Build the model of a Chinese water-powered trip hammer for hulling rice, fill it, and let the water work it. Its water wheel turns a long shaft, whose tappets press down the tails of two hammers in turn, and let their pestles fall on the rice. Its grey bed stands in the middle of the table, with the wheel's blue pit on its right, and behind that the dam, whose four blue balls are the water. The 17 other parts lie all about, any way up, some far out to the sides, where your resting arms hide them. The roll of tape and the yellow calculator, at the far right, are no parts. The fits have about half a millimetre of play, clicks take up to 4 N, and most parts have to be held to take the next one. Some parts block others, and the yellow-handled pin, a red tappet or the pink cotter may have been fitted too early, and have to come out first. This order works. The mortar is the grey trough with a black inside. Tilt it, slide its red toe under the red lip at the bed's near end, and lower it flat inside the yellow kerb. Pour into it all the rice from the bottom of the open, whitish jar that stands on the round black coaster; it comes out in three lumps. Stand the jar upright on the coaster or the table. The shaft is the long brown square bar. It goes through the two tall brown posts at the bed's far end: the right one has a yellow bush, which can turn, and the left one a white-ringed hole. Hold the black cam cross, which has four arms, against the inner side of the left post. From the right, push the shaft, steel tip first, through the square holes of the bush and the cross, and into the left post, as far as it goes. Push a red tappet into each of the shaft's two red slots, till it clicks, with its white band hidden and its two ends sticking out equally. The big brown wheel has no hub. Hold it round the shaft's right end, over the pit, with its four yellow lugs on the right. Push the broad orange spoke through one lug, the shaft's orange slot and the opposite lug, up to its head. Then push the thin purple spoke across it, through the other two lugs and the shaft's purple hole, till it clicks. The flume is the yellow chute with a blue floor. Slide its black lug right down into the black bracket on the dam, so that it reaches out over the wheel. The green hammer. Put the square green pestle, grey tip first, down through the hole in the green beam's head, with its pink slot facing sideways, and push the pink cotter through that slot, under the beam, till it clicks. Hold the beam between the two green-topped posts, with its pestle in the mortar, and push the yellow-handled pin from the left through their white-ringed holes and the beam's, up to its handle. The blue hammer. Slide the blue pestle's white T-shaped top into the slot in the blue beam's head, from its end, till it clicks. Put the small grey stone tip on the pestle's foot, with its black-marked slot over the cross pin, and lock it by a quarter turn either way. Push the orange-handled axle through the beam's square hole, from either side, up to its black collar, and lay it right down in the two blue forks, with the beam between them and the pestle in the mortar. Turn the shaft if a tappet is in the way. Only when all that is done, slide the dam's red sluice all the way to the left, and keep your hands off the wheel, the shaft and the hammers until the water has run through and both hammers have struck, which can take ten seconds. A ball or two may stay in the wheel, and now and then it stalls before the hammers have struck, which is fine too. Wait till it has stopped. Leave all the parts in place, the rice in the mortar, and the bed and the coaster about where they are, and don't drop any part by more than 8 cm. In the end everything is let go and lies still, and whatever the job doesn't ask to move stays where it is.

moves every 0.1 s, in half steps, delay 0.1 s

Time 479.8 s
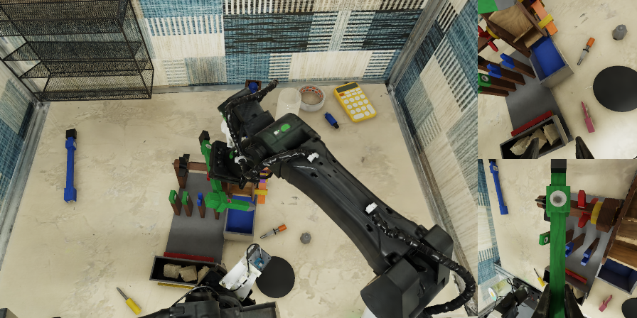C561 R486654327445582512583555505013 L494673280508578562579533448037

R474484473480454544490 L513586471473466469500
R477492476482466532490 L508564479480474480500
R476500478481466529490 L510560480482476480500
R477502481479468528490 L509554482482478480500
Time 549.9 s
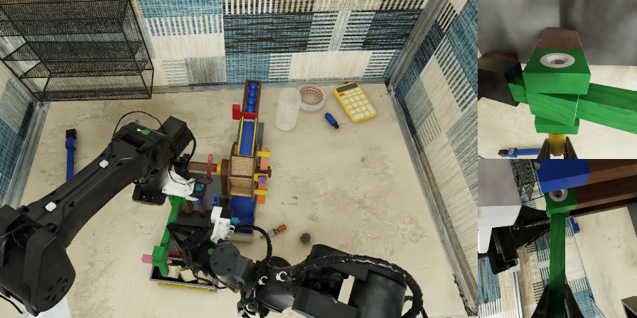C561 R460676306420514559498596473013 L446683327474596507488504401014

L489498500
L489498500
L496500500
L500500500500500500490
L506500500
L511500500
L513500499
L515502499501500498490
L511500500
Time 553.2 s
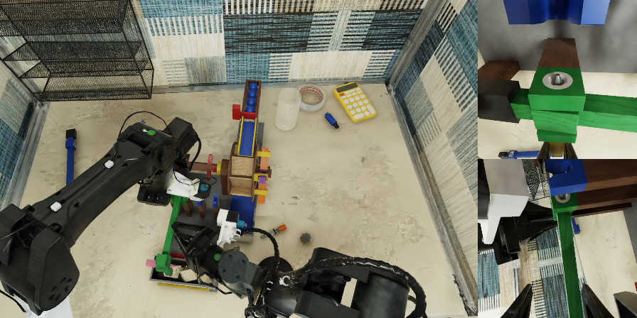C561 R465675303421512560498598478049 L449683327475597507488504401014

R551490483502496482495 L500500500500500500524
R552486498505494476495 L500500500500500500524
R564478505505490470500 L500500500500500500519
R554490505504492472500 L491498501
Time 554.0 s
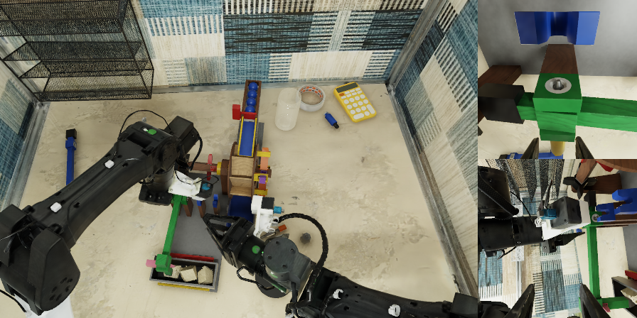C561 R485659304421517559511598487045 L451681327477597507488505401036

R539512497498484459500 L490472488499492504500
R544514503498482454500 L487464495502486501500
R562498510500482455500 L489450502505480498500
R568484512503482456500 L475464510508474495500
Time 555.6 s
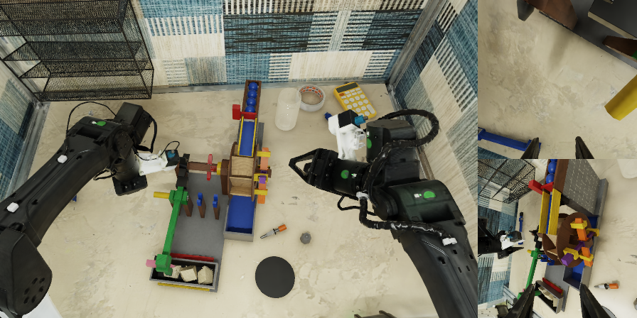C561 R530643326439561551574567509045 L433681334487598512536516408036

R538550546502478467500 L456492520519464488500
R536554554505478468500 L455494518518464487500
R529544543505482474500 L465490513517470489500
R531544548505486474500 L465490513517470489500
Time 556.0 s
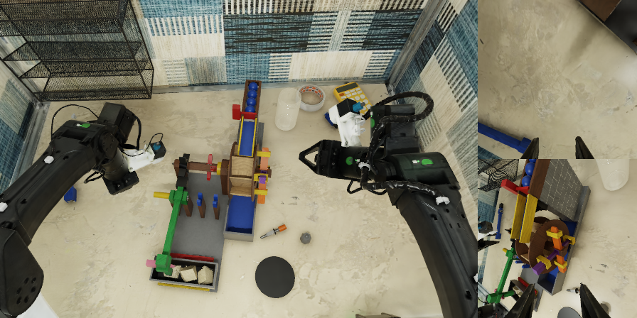C561 R536649334444569547582555517045 L427683337489598515551518416036

R534540557509486471500 L463490514517470489500
R540546570509486469500 L456492516517466489500
R535542560508490473500 L461490513516470491500
R535544560507490475500 L463490514516470491500
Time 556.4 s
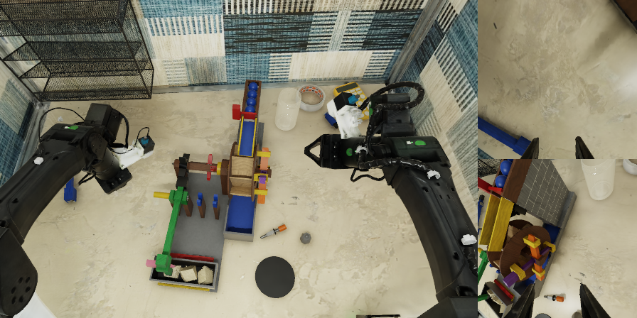C561 R541656342450574546587543525045 L422684338491598518563519424036

R537544563507490475500 L463490514519468490500
R542548575508490473500 L455490518519464488500
R533542559504494478500 L461488513516470491500
R534544557504494478500 L462488516518470492500
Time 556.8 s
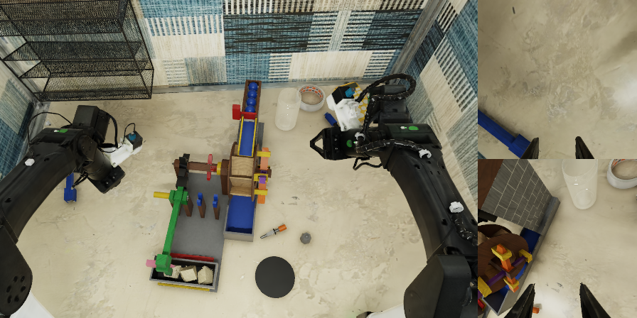C561 R547662351457577547590532530045 L417686340493598520573519434036

R535544560505492476500 L462490516519470490500
R543550574506492472500 L456494516519466490500
R534546557502494477500 L461488513516472491500
R535550556502494477500 L461486518518470492500
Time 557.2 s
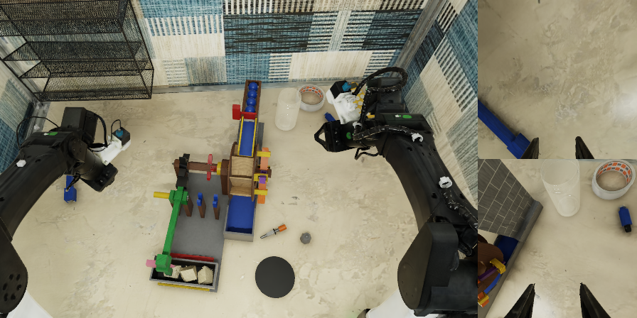C561 R551668360464580548592521534045 L412688342494597524581519445036

R538550559502492477500 L461488518519468490500
R544556572503492474500 L453494517519464490500
R535550556501494479500 L461492513516470491500
R536554554499494478500 L460492515516470491500
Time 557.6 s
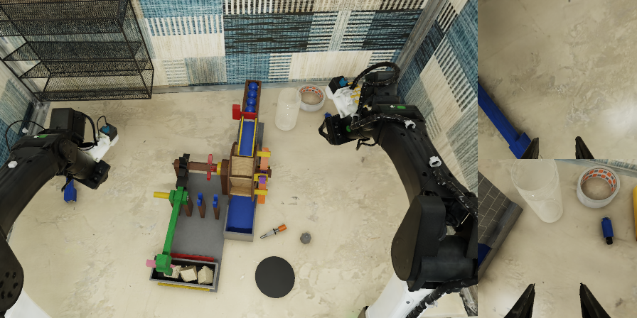C561 R557674369471582549592510537045 L407689344495596527589517457036

R537552556500492477500 L461492518518470492500
R544558572503492474500 L453498517519466490500
R534554551499494478500 L461498513514472492500
R536560547497494480500 L460498515514470492500
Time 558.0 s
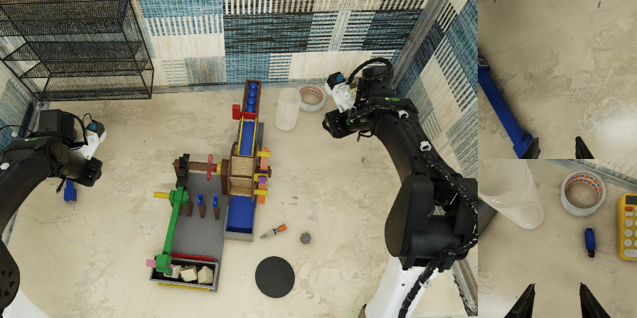C561 R561679378478583551591499541045 L402689346495595532594515470036

R537558554498494478500 L460500517516468491500
R543564567500492477500 L453504519517464489500
R535560545498494482500 L459508513512470492500
R530564539495496483500 L451510516514466490500
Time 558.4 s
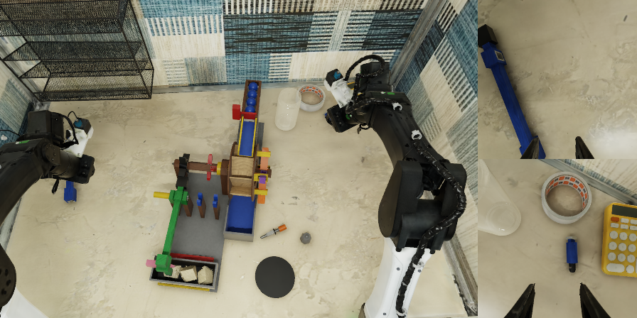C561 R566685387484584553589489544045 L397689348494593536598513483036

R525558541497498486500 L451516518515464488500
R520550544498498489500 L451516516512464490500
R514544525496500494500 L450516515512464490500
R509538505492500497500 L455514518514466490500
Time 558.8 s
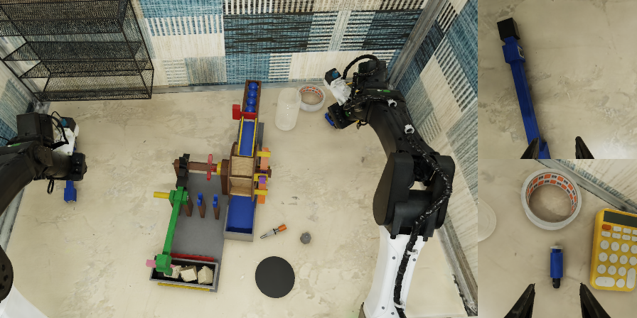C561 R569690393489584554587483546045 L391691350493592539600508498036

R506530500494500498500 L455510518514468490500
R506528500494502498500 L458508514514470492500
R506528500494502500500 L469508510510478495500
R504530500494502500500 L474508507508480496500
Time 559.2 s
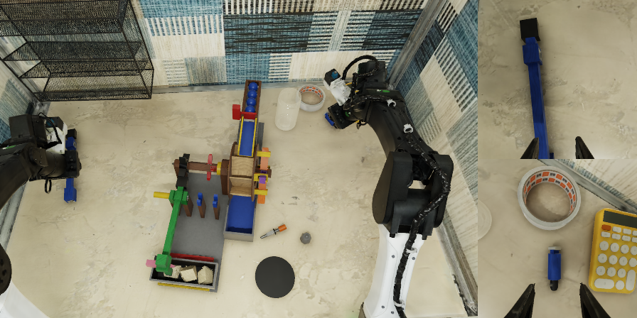C561 R570690394489584554587482546045 L386692352492590543599504511036

R504528500494502500500 L473510503506482496500
R503522497494500500500 L470512502506482496500
R501512498 L466512500505482498500
L468510501505482498500
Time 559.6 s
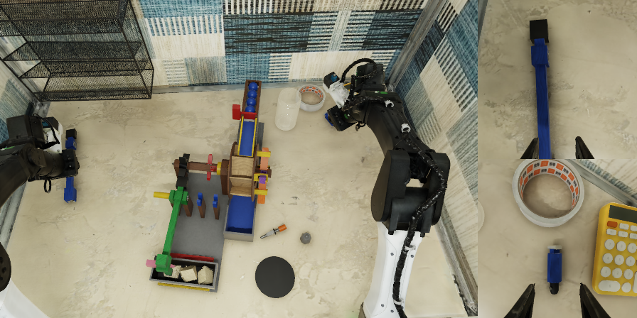C561 R570694394490585552587483546045 L384693353491590544599501517036

L474510501505486498500
L478506501504488500500
L483504500504492500500
L484504498504492501500
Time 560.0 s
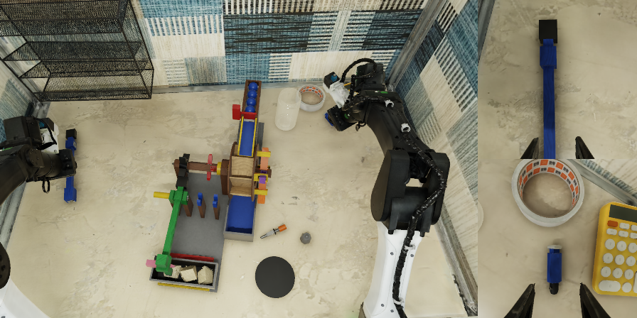C561 R571694394490585551587483546045 L382694353491589544598500521036

L484504498504492501500
L484504498502492501500
L486502497502494501500
L489500500
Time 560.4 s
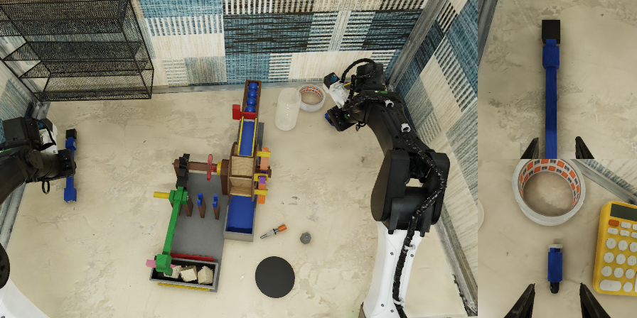C561 R570694394490585551587483546045 L381694353491589545597499522036

L496502500
hold
hold
hold
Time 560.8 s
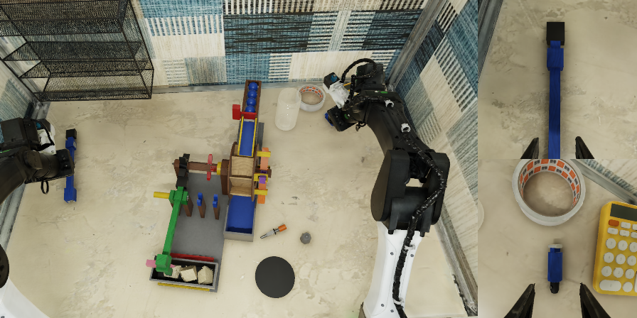C561 R570694394490585551587483546045 L381695354490589545597499524036

hold
R497514508498500506500 L495514507502500501500
R498528512496502511500 L493526514506500502500
R497540514494502515500 L490534520508500503500
R495548507492500516500 L490530520508500503500
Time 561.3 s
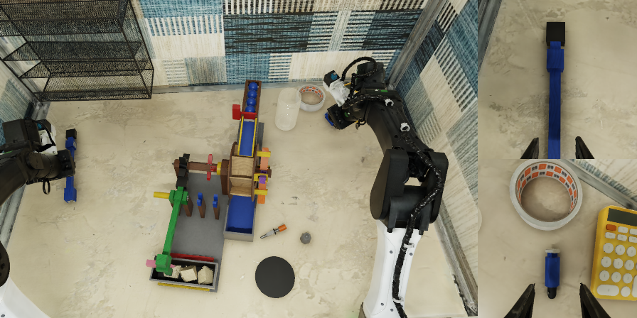C561 R571695396488585552587484546045 L380697354490588546597499524036

R491542501493500514500 L492520516506500502500
R489530502496500511500 L493512514
R486520503497502508500 L495512509
R487518506500502506500 L496516505499500502500
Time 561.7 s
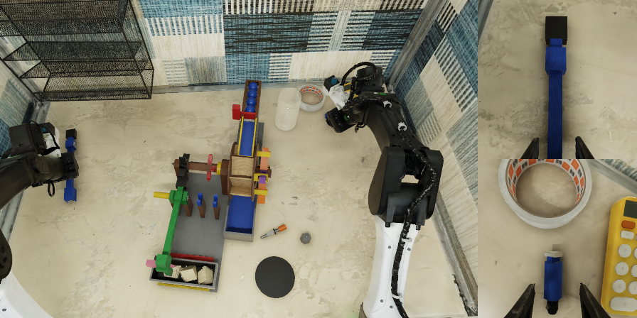C561 R571701396485586549588489547045 L380701356489587548597499524036

R489520507500502506500 L497518501
R486522508500500506500 L497518501497500501500
R487520506 L497510503
R487514506 L497506503
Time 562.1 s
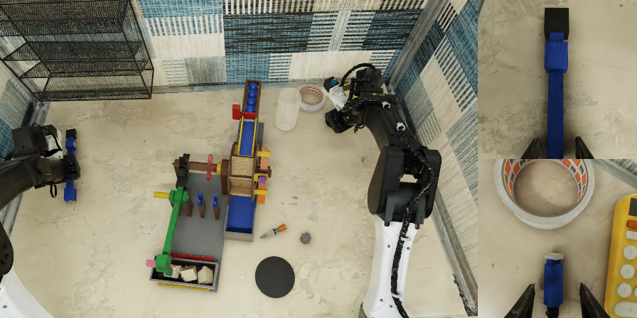C561 R571703397484586548588490547045 L380704356489588547597499524036

R487506506
R487504506
R489504507
R489504507
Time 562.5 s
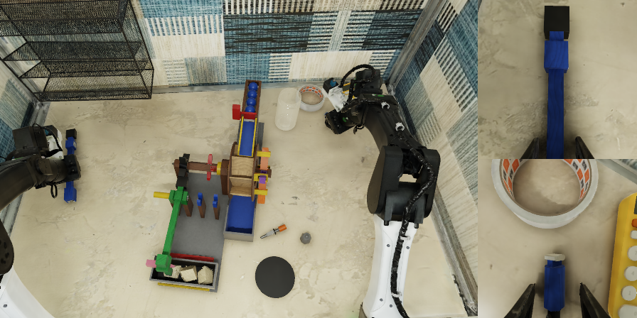C561 R571704397484586548588490547045 L380705356489588547597499524036

R492504505
R495504502
hold
hold
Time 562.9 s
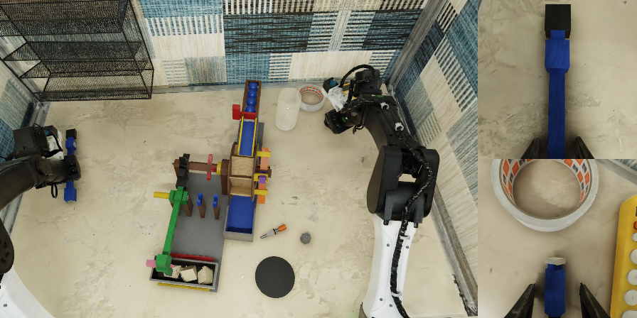C561 R570704397483586549588491546045 L379705356489588546597499524036

hold
hold
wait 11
R499500497498500499460 L499498502500500500464
R498500499498500499460 L499498502500500500464
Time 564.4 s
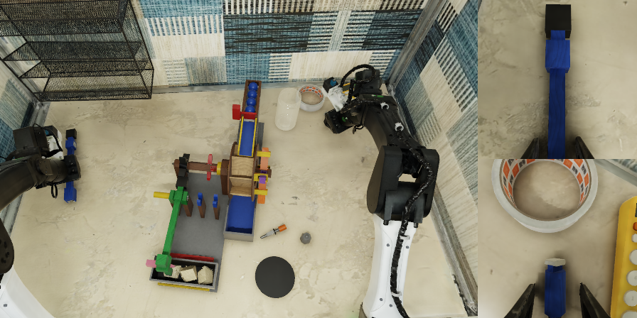C561 R570704398483585549588492546034 L379705356489588546597500524026

R501500498498500499477 L500498500500500500486
R501500498500500500483 L500498500500500500487
R500500500500500500483 L500498500500500500487
R500500500500500500483 L500498500500500500487
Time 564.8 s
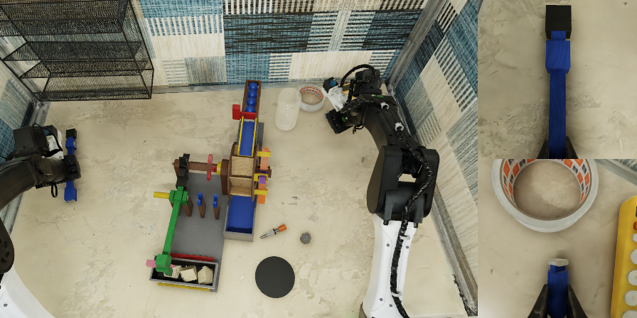C561 R570704397483586549588492546018 L379705356489588546597500524014

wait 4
R500470500 L506470489495500496490
R499438497 L513444477489502494490
R482406480508496503490 L547418464490498481490
R466386460513490505490 L580396457496494471490
R453386438514488507490 L597394457502492467490
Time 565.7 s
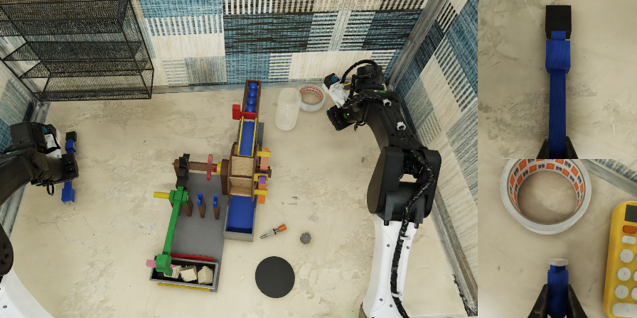C561 R570700396482586548588493547018 L381701353492591540597498525014

R447380442521486508490 L603406463504492465490
R447388448524484509490 L601428463502494467490
R461418466521488508490 L578456467500494472490
R463430461519488507490 L574462461498494471490
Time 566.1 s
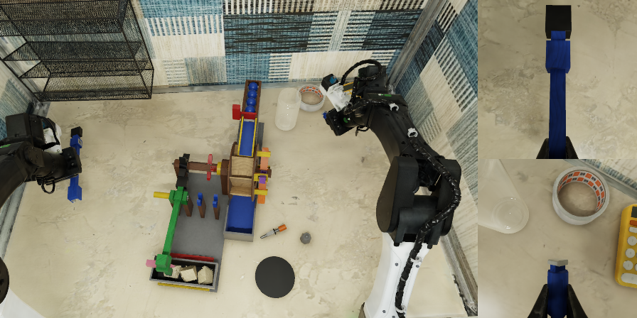C561 R563687385476584550586494551018 L393688348503591541595485528014

R462432454517488506490 L580460457498494471490
R455428438517486506490 L591452450498494470490
R460424458518488504490 L578456461501496475490
R460418458521488506490 L576456462499496474490
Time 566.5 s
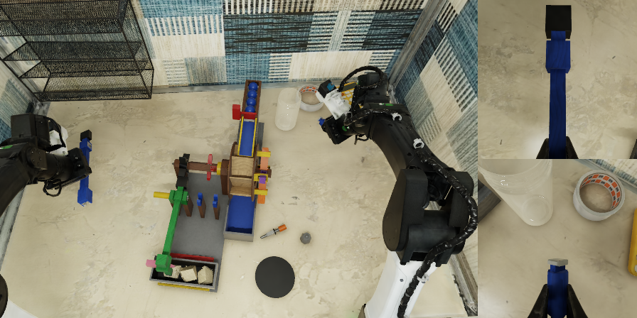C561 R558683377472582550584496554018 L403683343512591539592475530014

R460424451519488507490 L577458460498494471490
R456430435516486508490 L586456453497494469490
R462436452515488506490 L575460458499496474490
R460434453517488506490 L577458458499496474490
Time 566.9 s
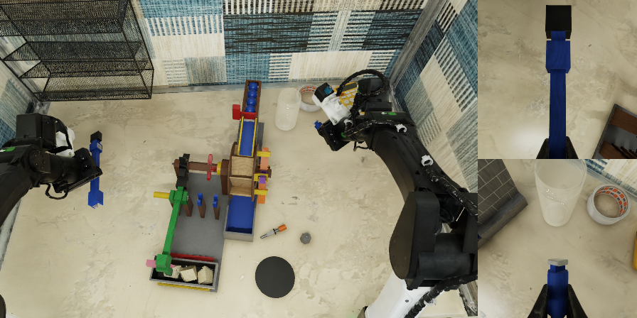C561 R552675369467579552582496558018 L413677339520590538588466533014

R460434447517488506490 L577458458498494471490
R455434432514488507490 L588456454497494469490
R464438448514490507490 L570462460497496473490
R464438448514490507490 L571460458497496473490
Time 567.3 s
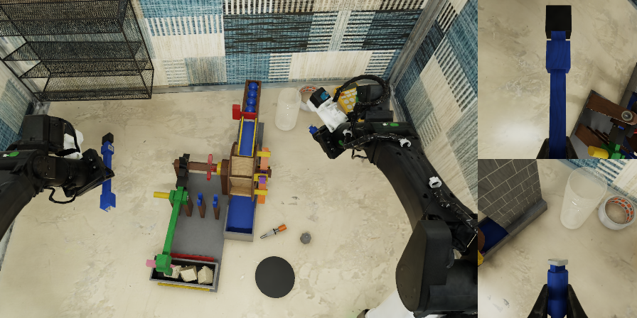C561 R547668361463575554579494562018 L423672335529588538584457534014

R465446440512490509490 L574460457498494471490
R457448426510488508490 L586456451497494469490
R464450442510490508490 L573462459499496474490
R464448442510492508490 L570460460497496473490
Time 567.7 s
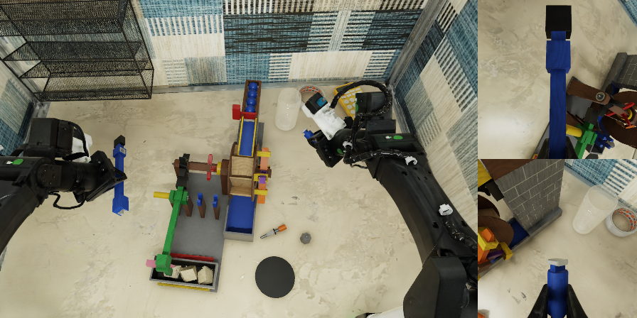C561 R542661353458572556575493565018 L433666330537585538578449536014

R466452436507492509490 L570462460497496473490
R460452423507492509490 L581458453496496471490
R468458437505494508490 L567464459499498474490
R467452439509494510490 L556466463502500477490
